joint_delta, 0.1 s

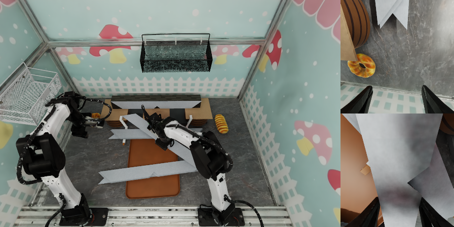R joints 39 117 89 -51 13 -16, 357 -61 58, 28 -7 -96, 77 -58 27, 59. L joints 9 108 95 -67 2 100, 388 367 130, 16 0 -99, -99 -1 -16, 78. Camera -119 -75 894, 63 0 -78, 0 -100 0

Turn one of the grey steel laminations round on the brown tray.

R501497507490500500495 L500500500500500500499
